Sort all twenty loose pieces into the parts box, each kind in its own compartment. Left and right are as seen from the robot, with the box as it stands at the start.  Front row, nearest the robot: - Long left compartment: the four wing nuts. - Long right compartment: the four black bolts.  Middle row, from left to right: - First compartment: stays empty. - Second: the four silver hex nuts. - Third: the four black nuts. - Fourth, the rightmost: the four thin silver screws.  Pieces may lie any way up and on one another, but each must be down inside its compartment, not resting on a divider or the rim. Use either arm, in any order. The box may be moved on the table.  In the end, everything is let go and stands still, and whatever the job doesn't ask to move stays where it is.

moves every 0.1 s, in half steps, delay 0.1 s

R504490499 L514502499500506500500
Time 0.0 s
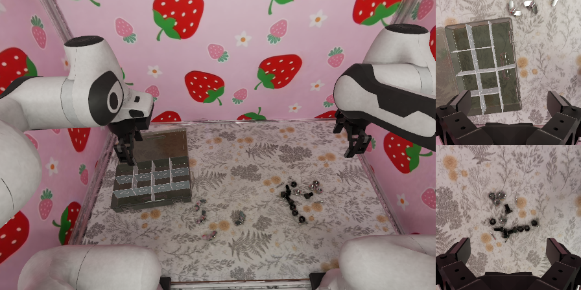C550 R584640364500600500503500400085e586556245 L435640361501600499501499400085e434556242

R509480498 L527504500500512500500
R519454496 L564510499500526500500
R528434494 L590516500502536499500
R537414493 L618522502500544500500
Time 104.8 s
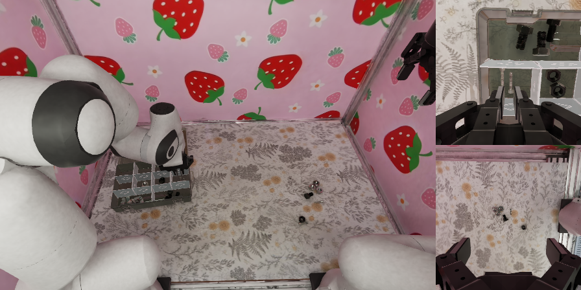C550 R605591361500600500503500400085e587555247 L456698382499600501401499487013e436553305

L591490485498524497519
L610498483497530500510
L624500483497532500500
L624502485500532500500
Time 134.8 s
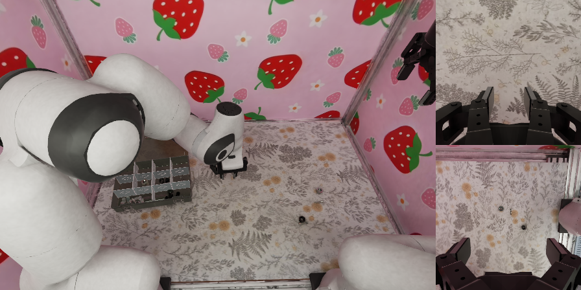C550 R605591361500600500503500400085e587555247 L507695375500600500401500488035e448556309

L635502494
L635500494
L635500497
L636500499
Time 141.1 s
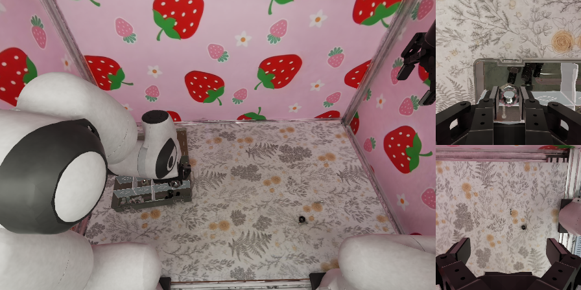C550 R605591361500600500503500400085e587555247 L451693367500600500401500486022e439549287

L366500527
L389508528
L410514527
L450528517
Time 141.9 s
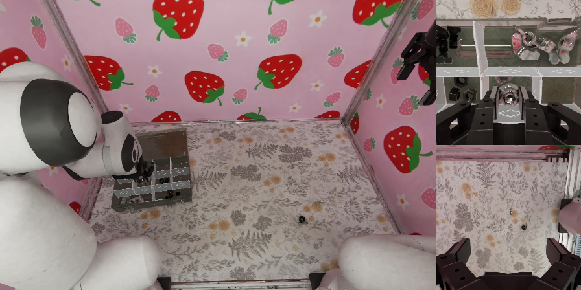C550 R605591361500600500503500400085e587555247 L420702375500600500401500486022e430552301

L497518500
L499506498500498500514
L499502498500498500506
L499500498500498500506
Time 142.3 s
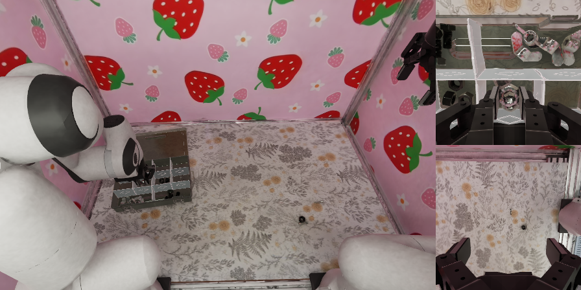C550 R605591361500600500503500400085e587555247 L420705375500600500401500486025e429553305

hold
hold
hold
hold
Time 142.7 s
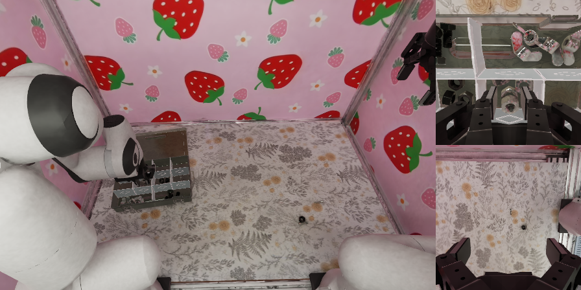C550 R605591361500600500503500400085e587555247 L420705375500600500401500485028e429553305

hold
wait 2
L500488500
L500474500
L515454496
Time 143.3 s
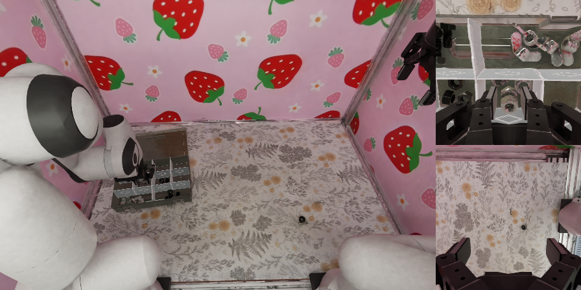C550 R605591361500600500503500400085e587555247 L420704375500600500401500485028e430553303

L528444491500502500500
L565462484500504500506
L590484478500504500506
L620502473500506500505
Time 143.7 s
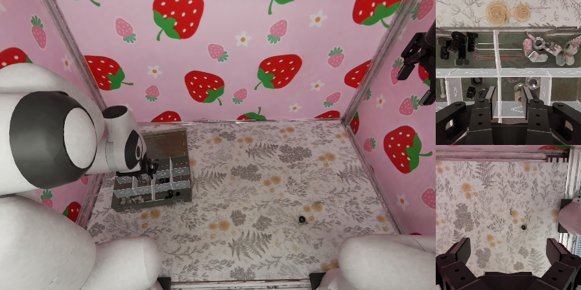C550 R605591361500600500503500400085e587555247 L428695373500600500401500487032e434550293

L625500474500506500500
L629496472500506500500
L629498472
L629500472500504500500
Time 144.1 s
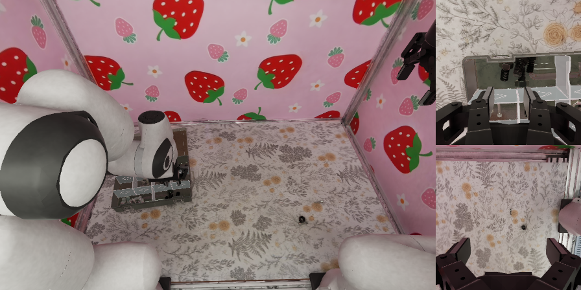C550 R605591361500600500503500400085e587555247 L455695367500600500400500492035e440549289

L630500473500506500500
L631500475500506500500
L628502475499506498500
L628502475498506501500
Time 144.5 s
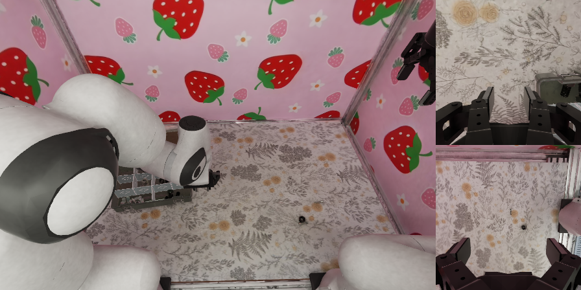C550 R605591361500600500503500400085e587555247 L482695361500600501400500496035e444550290

L628502475498506501500
L631500475
L628502475500504500500
L626502476500506500500
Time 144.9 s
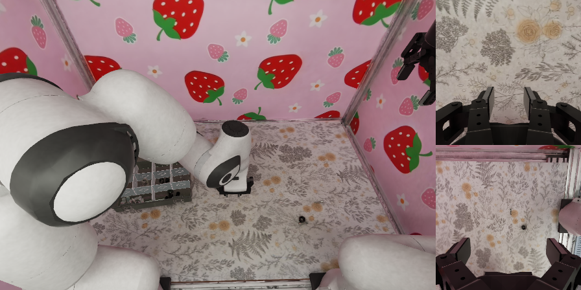C550 R605591361500600500503500400085e587555247 L510695355500600501400500500035e449552297

L628502475500506500500
L628502475498506501500
L628504475500506503500
L630512478500506503500
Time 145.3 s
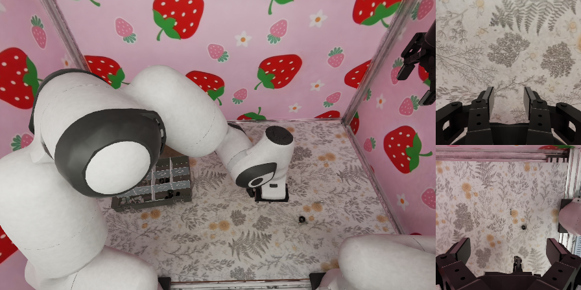C550 R605591361500600500503500400085e587555247 L537695349500600500400500505035e457558308

L629518479501506502500
L616526481
L601528485501504502500
L567522493
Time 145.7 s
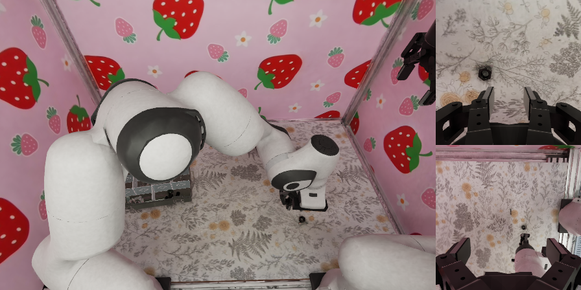C550 R605591361500600500503500400085e587555247 L562699343500600500400500509035e469567317

L542514496
L514504502
L504500502
hold
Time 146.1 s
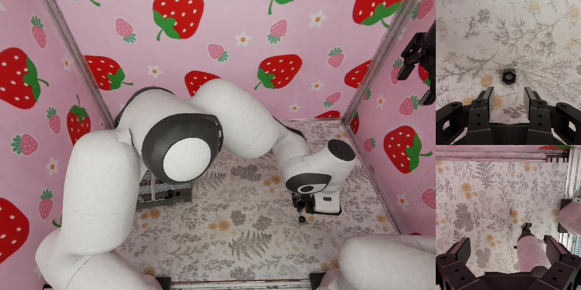C550 R605591361500600500503500400085e587555247 L570701342500600500401500510035e475573320

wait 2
L502516499500504500500
L502532499500506500500
L503550500
L502554503499504498500
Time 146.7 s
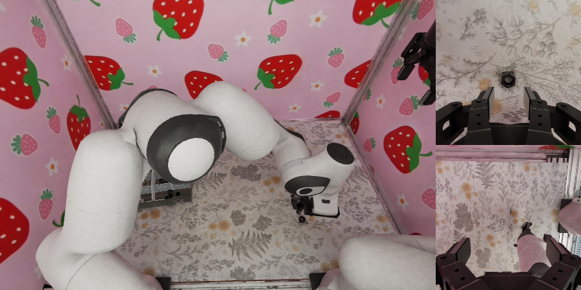C550 R605591361500600500503500400085e587555247 L569706342499600500401499513035e476575321

L502542503
L503530500
L503514500
L503508500
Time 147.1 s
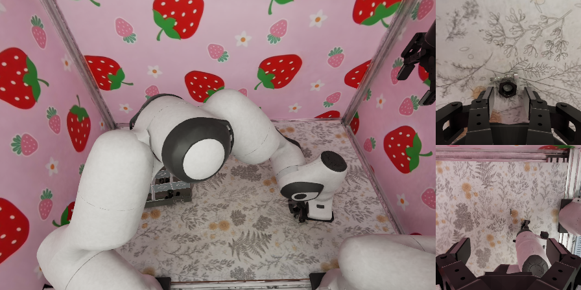C550 R605591361500600500503500400085e587555247 L569714342500600500401500514035e479579324

L501504502502500499466
L502502503502500499466
L502502499500500500468
L502500499500500500478
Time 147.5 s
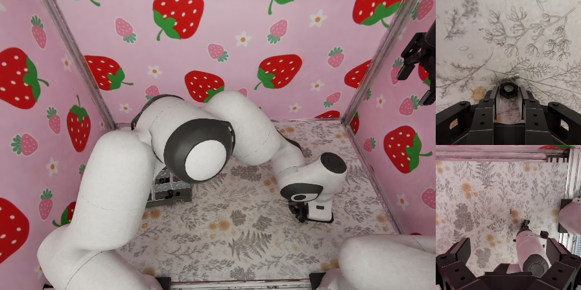C550 R605591361500600500503500400085e587555247 L570715342500600500401500514021e479580324

L500500500500500500480
L500500500500500500480
L500488500500500500480
L500474500
L491442502
L480418503
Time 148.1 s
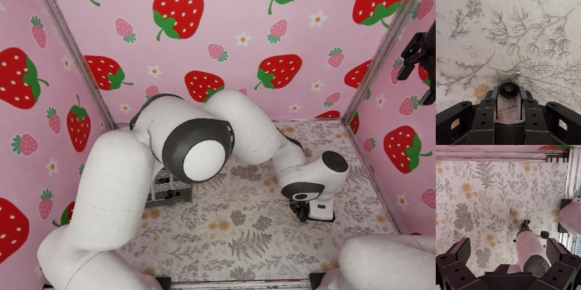C550 R605591361500600500503500400085e587555247 L570711343500600501401500514020e478577322

L444414512498496501490
L418424516
L387458522499494498490
L374478524499492498490
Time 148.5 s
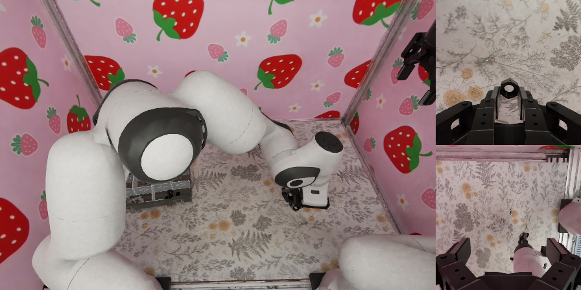C550 R605591361500600500503500400085e587555247 L558696346499600501401499511020e467566316

L366496520499494498490
L370498519499494498490
L373496520502494499490
L370498519500494500490
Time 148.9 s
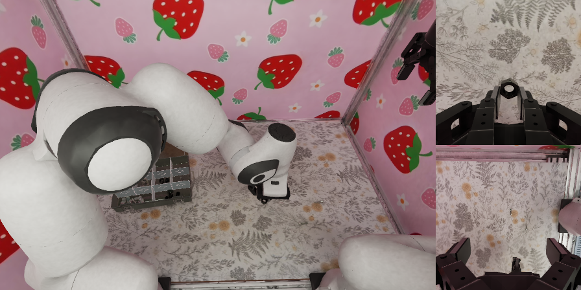C550 R605591361500600500503500400085e587555247 L530694352499600500400499505020e454556306

L371498521499492498490
L370498522499492498490
L371498524502494499490
L371498524502494499490
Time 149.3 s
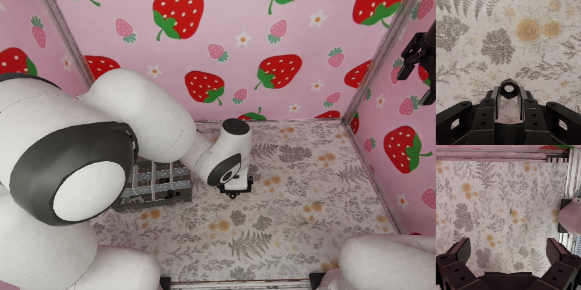C550 R605591361500600500503500400085e587555247 L503694357500600500400500499020e448551295

L370498529500494500490
L368500533500494500490
L370500539500492500490
L368500541500492500490
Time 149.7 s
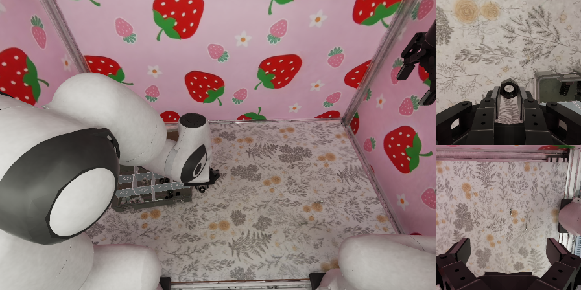C550 R605591361500600500503500400085e587555247 L476694364499600500400499493020e444550289

L369498545500494500490
L367498549500494500490
L389506545
L411516541500496500490
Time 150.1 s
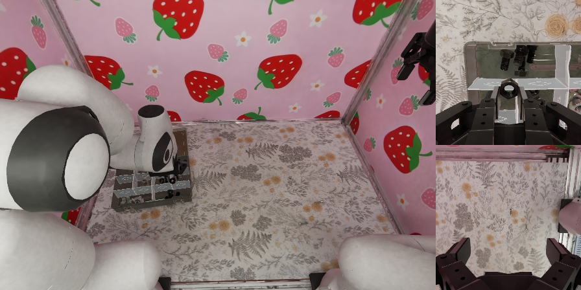C550 R605591361500600500503500400085e587555247 L448694374500600500401500487020e439550292

L453530527
L474538515
L492544503
L497542502
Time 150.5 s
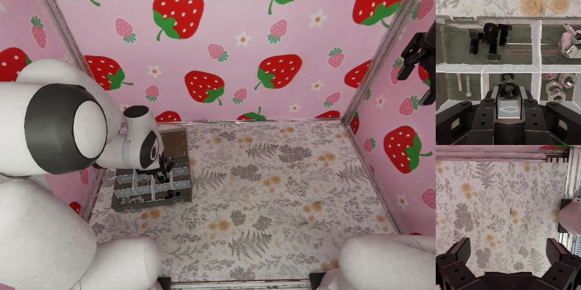C550 R605591361500600500503500400085e587555247 L438700378500600500401500486020e434552302

L498530501
L498518501
L498504501500500500514
L497500500500500500505
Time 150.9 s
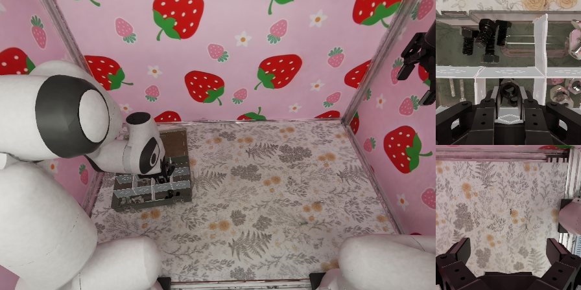C550 R605591361500600500503500400085e587555247 L438706379500600500401500486020e432554308

L500500500500500500505
hold
hold
hold
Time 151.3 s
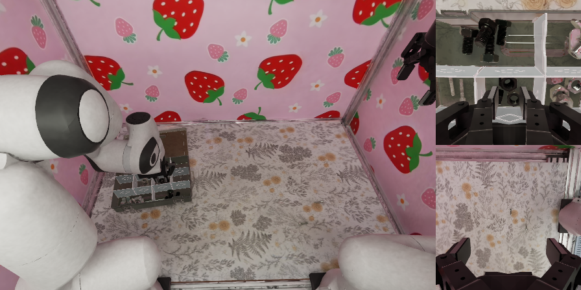C550 R605591361500600500503500400085e587555247 L438706379500600501401500486025e432554308

hold
L499488498
L499476498
L511452494500496500500
L523440490500494500500
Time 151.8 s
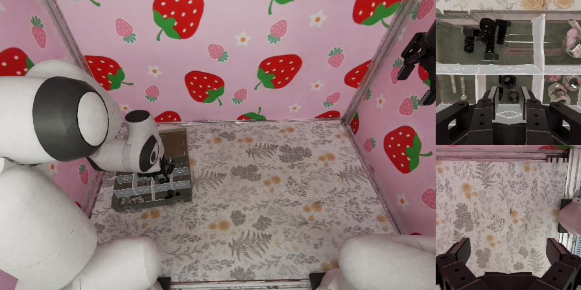C550 R605591361500600500503500400085e587555247 L438702379500600501401500485025e433553305

L556456478498484501491
L581480472497474500491
L613500464500466500493
L621500462502462499500
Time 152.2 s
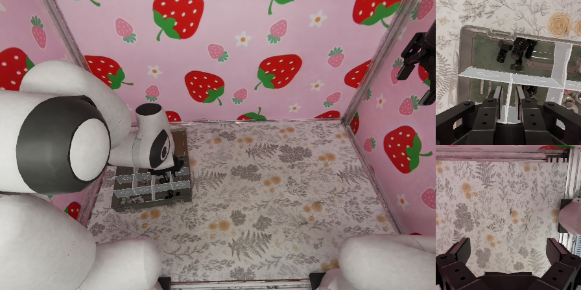C550 R605591361500600500503500400085e587555247 L451695375500600499405500470016e438550295

L626498459501462502500
L626498459500460500500
L624498463500460500500
L624500463500460500500
